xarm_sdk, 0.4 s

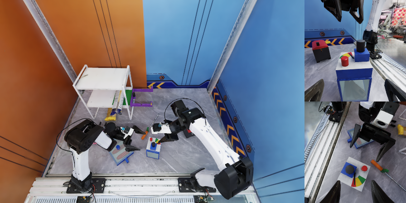R 187 -97 225, -9 70 -71, 97 21 9, 47. L 207 4 128, -29 -96 0, -96 29 -1, 97. Camera -125 -63 879, 64 0 -76, -1 -100 -1
right.set_servo_cartesian([186.7, -96.7, 225.5, 172.8, -44.2, 107.5])
right.set_gripper_position(412)
left.set_servo_cartesian([206.8, 4.2, 127.5, -96.9, -89.3, 170.2])
left.set_gripper_position(847)

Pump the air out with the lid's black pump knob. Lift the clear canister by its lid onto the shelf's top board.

right.set_servo_cartesian([180.1, -89.9, 217.4, 178.5, -32.8, 115.8])
right.set_gripper_position(406)
left.set_servo_cartesian([207.1, 4.0, 127.7, -91.8, -89.3, 165.2])
left.set_gripper_position(848)
